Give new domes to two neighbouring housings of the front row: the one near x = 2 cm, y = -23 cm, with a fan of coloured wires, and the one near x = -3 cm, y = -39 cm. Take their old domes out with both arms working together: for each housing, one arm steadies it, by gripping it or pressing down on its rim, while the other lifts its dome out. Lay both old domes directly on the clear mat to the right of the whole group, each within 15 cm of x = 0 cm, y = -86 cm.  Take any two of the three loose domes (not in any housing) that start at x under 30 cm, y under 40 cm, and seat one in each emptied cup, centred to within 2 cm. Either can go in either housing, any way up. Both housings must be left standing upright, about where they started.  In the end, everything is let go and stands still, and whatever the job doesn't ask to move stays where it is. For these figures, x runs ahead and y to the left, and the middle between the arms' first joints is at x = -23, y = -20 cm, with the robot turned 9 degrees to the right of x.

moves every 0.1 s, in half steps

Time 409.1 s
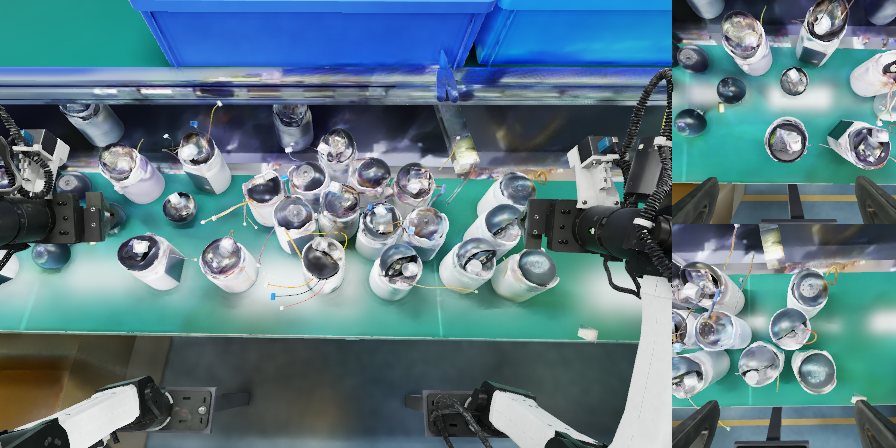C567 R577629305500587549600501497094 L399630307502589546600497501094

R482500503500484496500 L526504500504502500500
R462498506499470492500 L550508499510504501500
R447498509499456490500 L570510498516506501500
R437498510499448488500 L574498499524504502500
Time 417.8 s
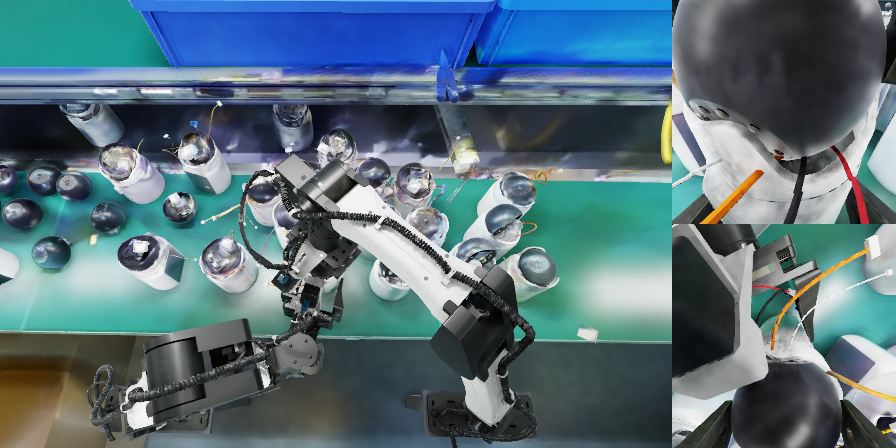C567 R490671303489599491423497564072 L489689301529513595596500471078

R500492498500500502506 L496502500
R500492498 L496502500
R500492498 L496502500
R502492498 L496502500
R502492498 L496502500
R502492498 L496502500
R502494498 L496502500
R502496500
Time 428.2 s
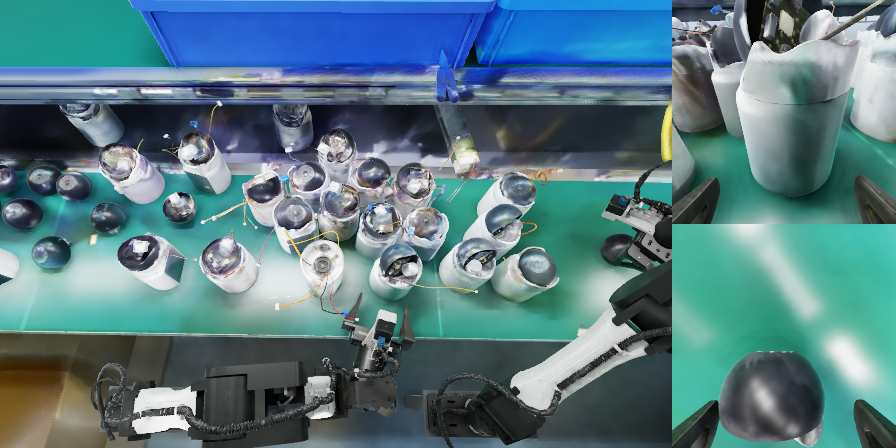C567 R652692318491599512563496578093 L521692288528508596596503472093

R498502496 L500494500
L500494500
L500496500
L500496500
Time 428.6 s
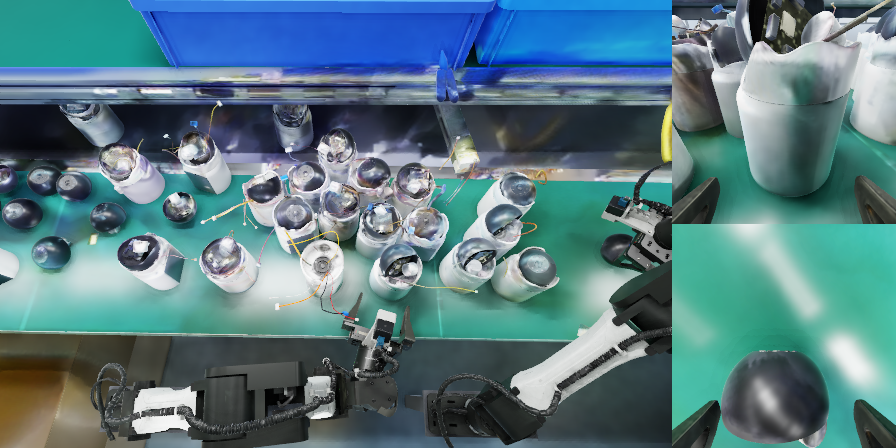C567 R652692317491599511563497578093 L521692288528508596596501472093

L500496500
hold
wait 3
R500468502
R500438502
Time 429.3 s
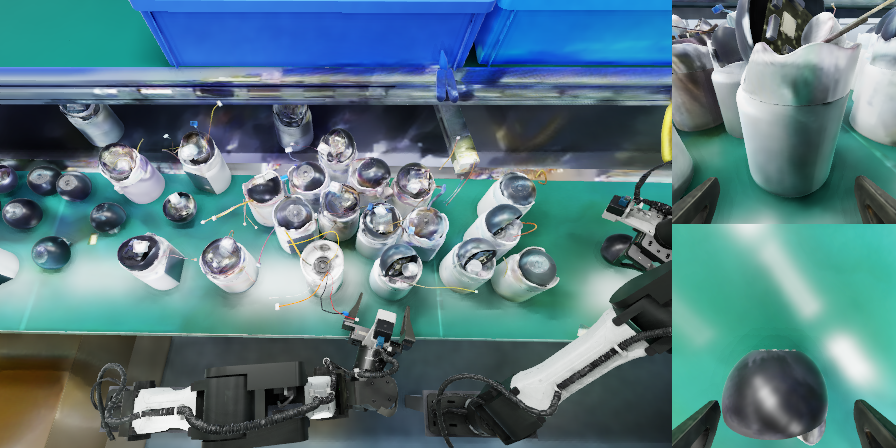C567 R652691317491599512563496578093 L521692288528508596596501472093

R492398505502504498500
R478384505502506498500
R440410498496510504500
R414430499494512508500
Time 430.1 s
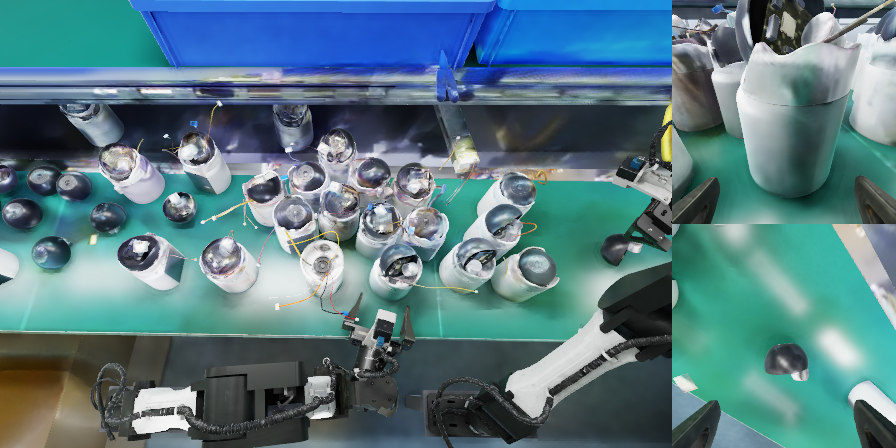C567 R638662321499599517569489572093 L521692288528508596596501472093

R406478502490512507500
R408476502492512505500
R406478502492512505500
R404482498492512505500
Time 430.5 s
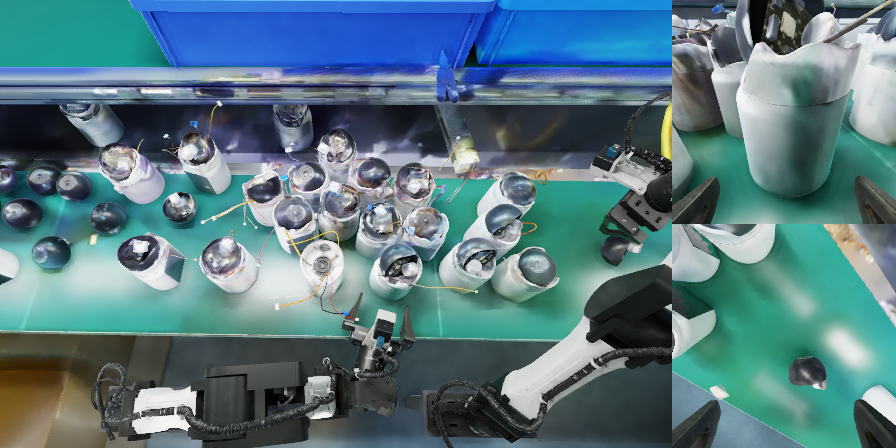C567 R624657322498599515573491568093 L521692288528508596596501472093

R404482498492512505500
R406484496492512505500
R406486496492512505500
R404488492492512505500
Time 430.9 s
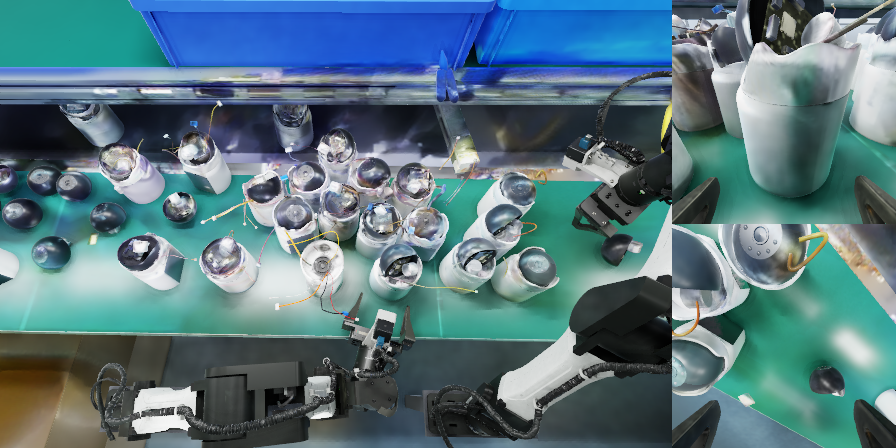C567 R610653322498599514576492565093 L521692288528508596596501472093

R404490490492512505500
R405490488492512505500
R407492488494512504500
R407494486494514504500
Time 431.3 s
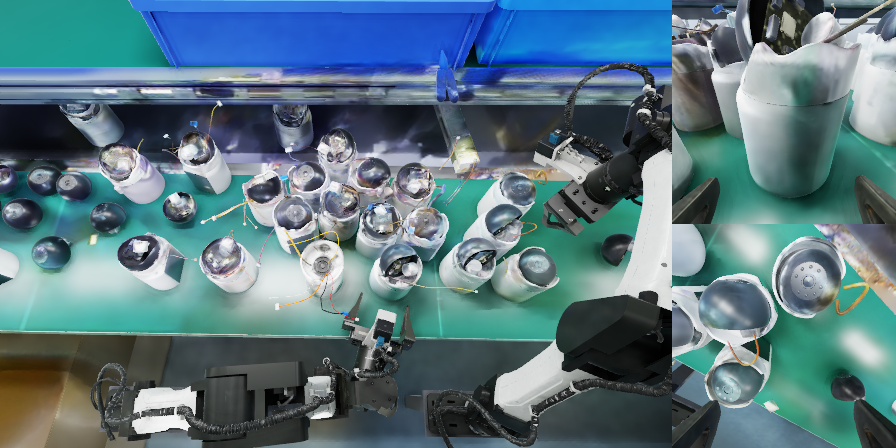C567 R597650321497599513578494562093 L521692288528508596596501472093

R407494486494514504500
R409492488494514504500
R409496486494514504500
R409498480494512504500
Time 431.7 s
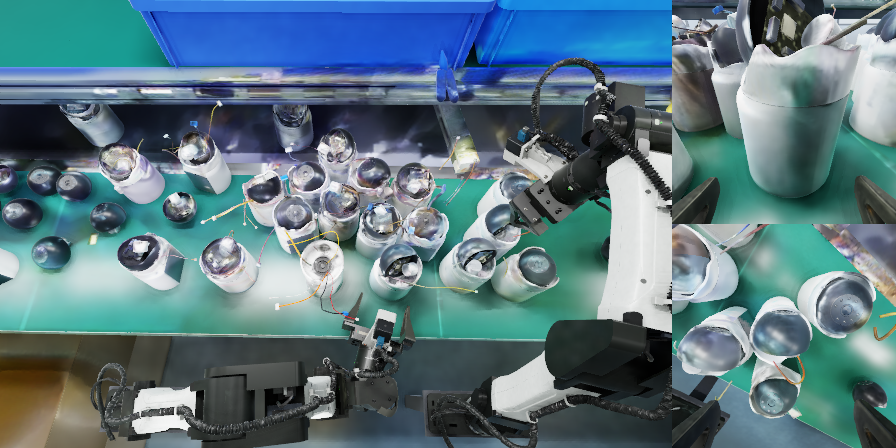C567 R580648319495599514581496558093 L521692288528508596596501472093

R409500476494512504500
R411496478494514502500
R413496478496514502500
R413500476494514502500
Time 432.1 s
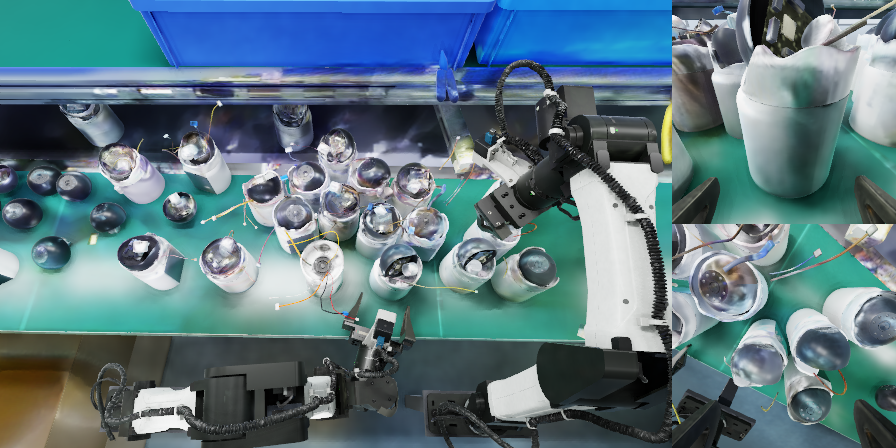C567 R565646316494599514583497555093 L521692288528508596596501472093

R416502473494514502500
R416502473494514502500
R416504471494516502500
R416504471494516502500
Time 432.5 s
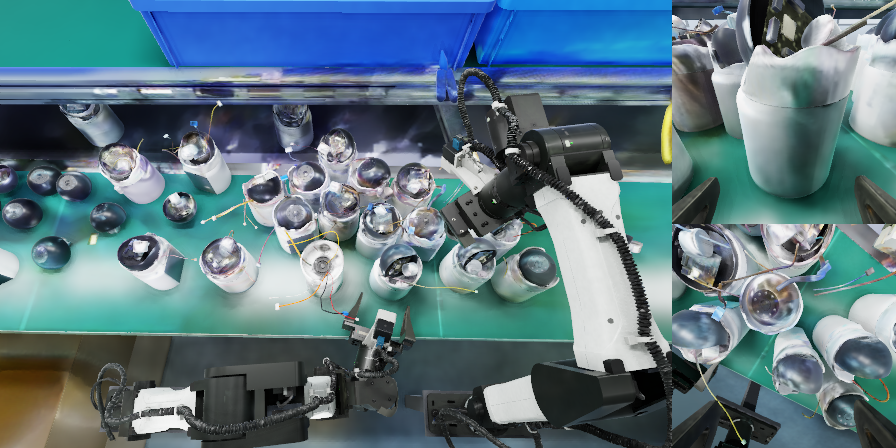C567 R551645312493599514586499552093 L521692288528508596596501472093

R416506469494516500500
R418508469494516500500
R420514467492516499500
R424516469492518498500
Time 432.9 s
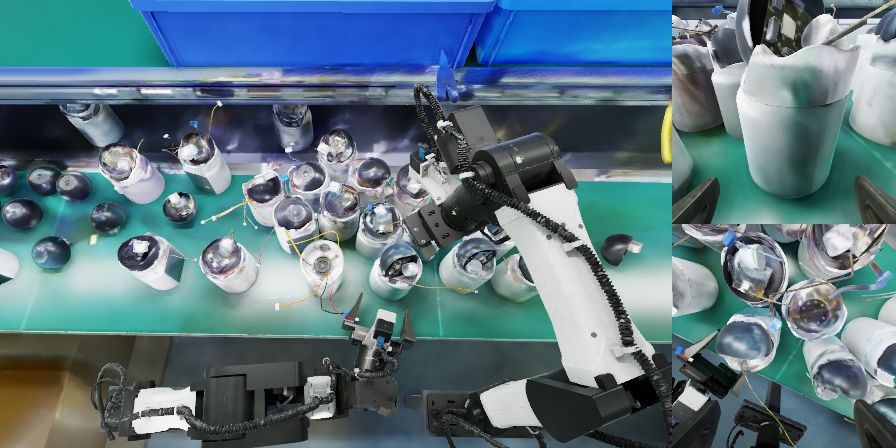C567 R537645307492599512588501548093 L521692288528508596596501472093

R449514481494514498500
R455524485494514496500
R463532488494512494500
R457536487494510494500
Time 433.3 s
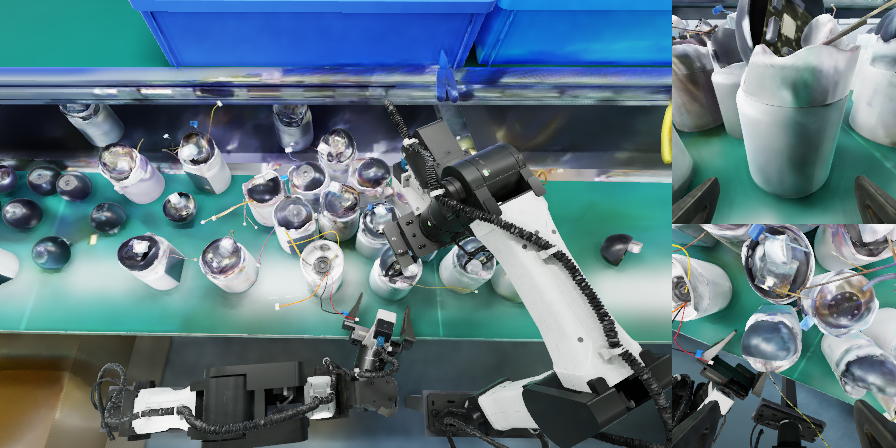C567 R530648302493599509590502543093 L521692288528508596596501472093

R462528496496506496500
R475530508498506496500
R483534513
R487538513498500494500
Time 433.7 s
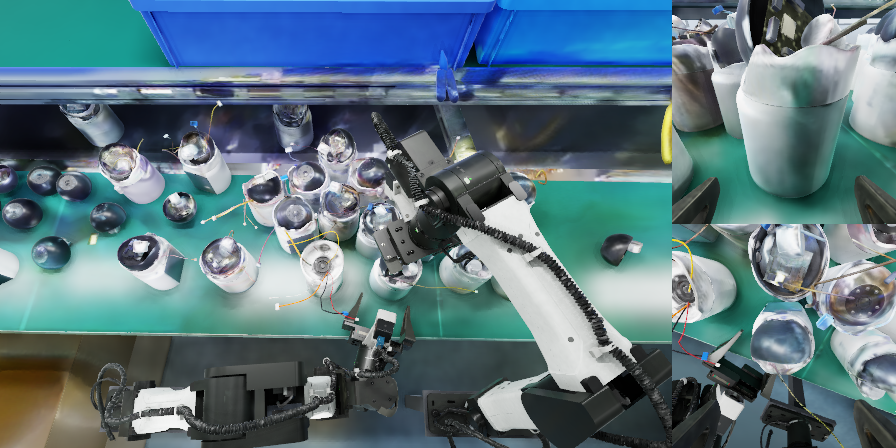C567 R528651301494600507592502539093 L521692288528508596596501472093

R485536513
R485532515498498496500
R485532513
R485532513
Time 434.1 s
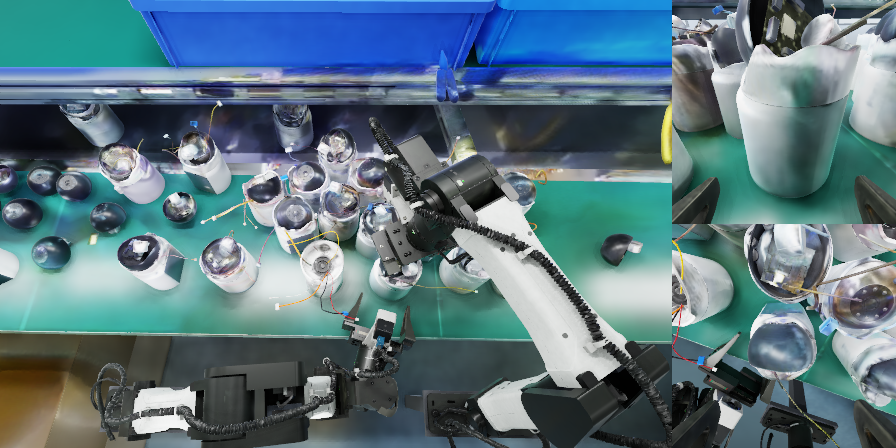C567 R528654301495600507592502539093 L521692288528508596596501472093

R485532513498498496500
R485524513
R485520511
R485518511498496496500
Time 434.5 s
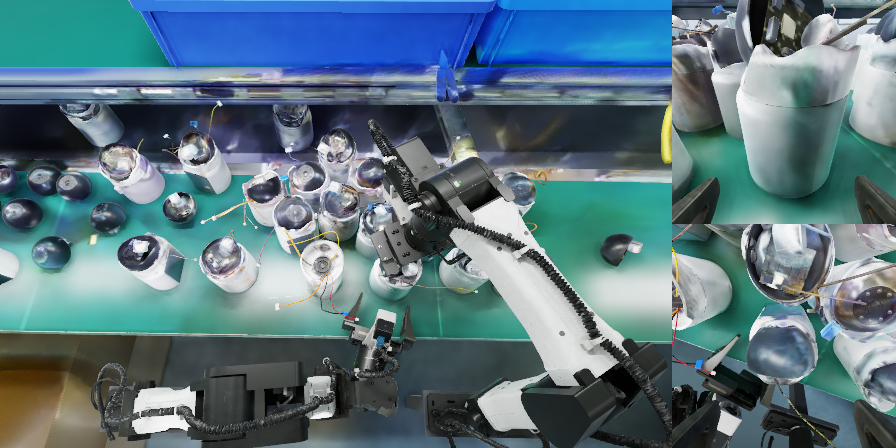C567 R527655301495600507592502538093 L521692288528508596596501472093

R487518509498496496500
R487518509498496496500
R487518509498496496500
R489518509496496496500
R494516508
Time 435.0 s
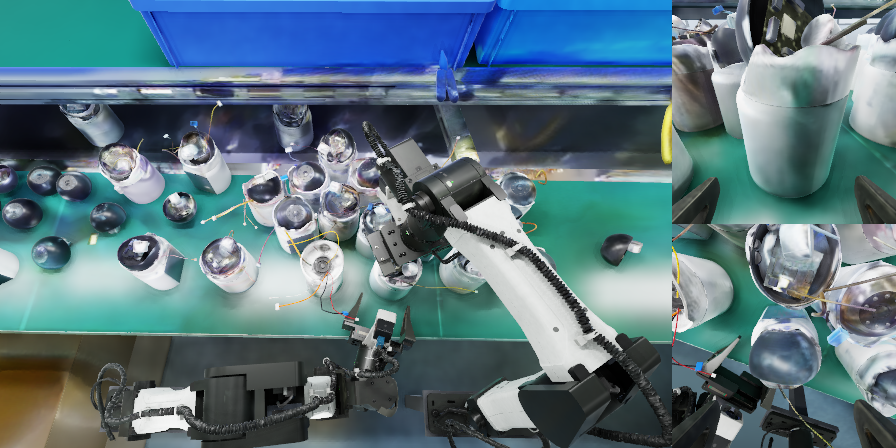C567 R526657302496600506592502540093 L521692288528508596596501472093

R496510506
R498500504
R498496502
R500496502
R500496502
R500496502
R500496502
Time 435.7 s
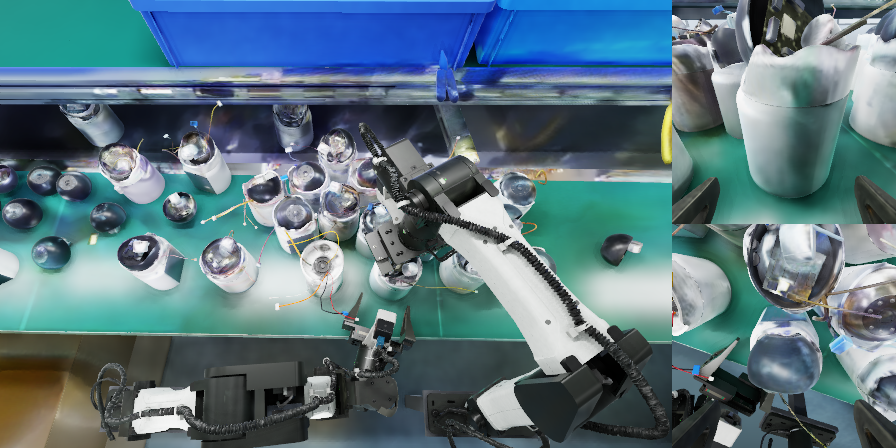C567 R526658302497600505592501540093 L521692288528508596596501472093

R498496502
hold
hold
hold
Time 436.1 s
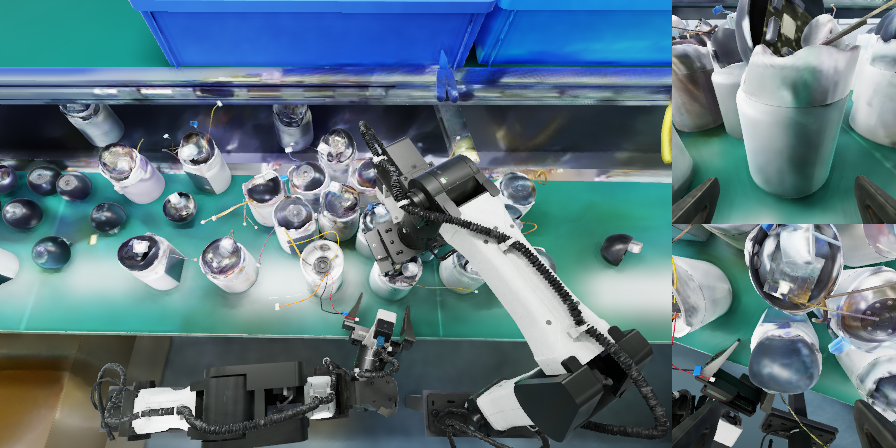C567 R526657303496600506592501540093 L521692288528508596596501472093

hold
R500512498 L509496521
R498522496 L516494537
R500524494 L516494539
R501532488 L514502539
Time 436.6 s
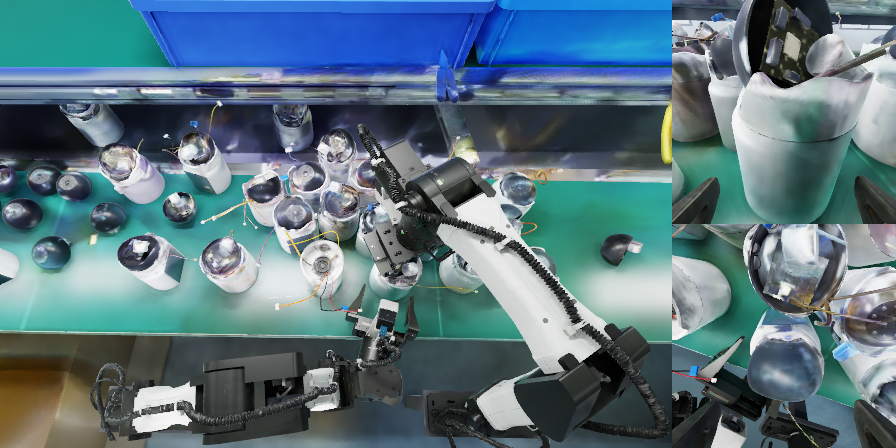C567 R525659303497600505592501540093 L523689293526507596597498474093

R501532490 L512512533501504508500
R501528488 L510516525501504508500
R501524492 L509518523499504508500
R502520494 L507524516499504508500
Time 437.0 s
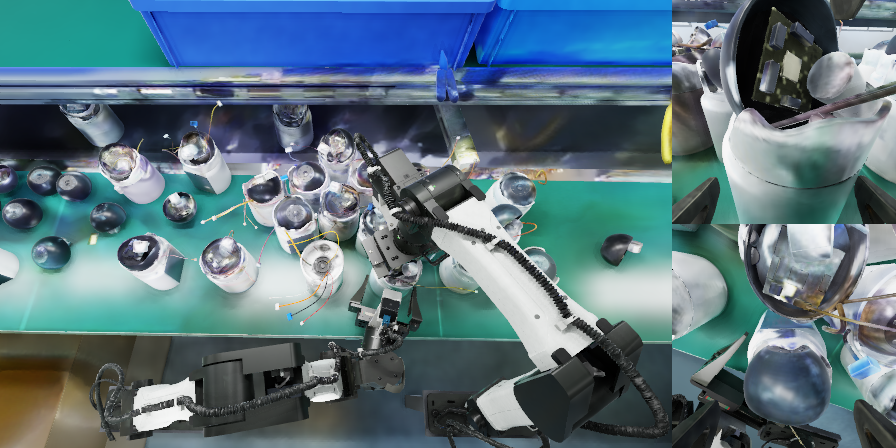C567 R525664302497600504591501541093 L524687297527507596596498473093

R502518494 L505526514499504508500
R504512492 L503528510499502508500
R504512492 L502530506499502508500
R504514492 L500530504499502508500
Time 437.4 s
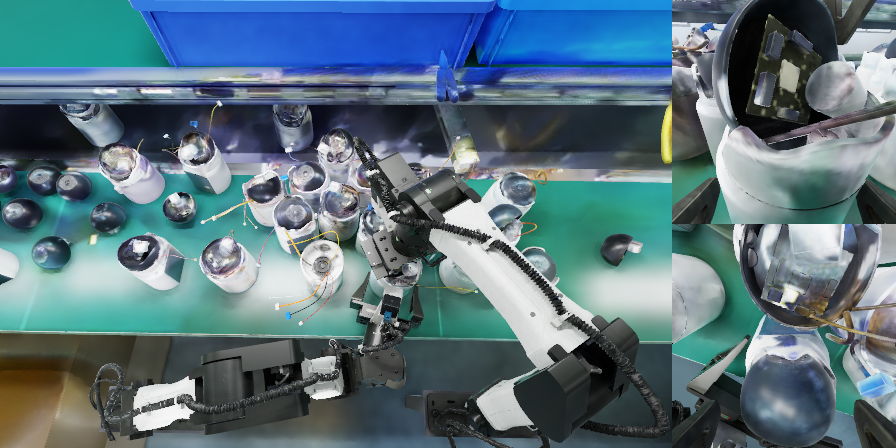C567 R525667303497600504591501541093 L525687298527506596596497473093

R505512490 L500532504499502510500
R505508490 L500532504499502510500
R505506490 L498532504499502510500
R507504490502502500495 L498532504499500508495
